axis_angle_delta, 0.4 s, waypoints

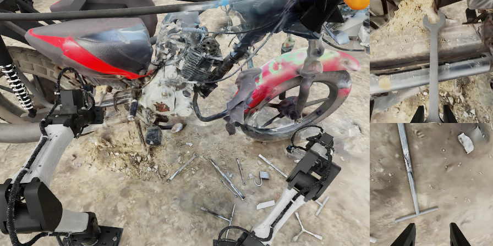R 406 -645 177, 15 -35 -92, 67 -65 36, 35. L 408 344 438, 77 8 -63, 11 -99 1, 20. Camera -111 -57 1040, 64 4 -76, 10 -99 3

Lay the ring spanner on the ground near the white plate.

right position: -1.5 0.3 5.7; rotation: -0.67 -0.52 -0.52 3.8; gripper: 3.6
left position: -0.3 -0.2 1.7; rotation: 0.24 -0.93 -0.27 1.8; gripper: 0.0
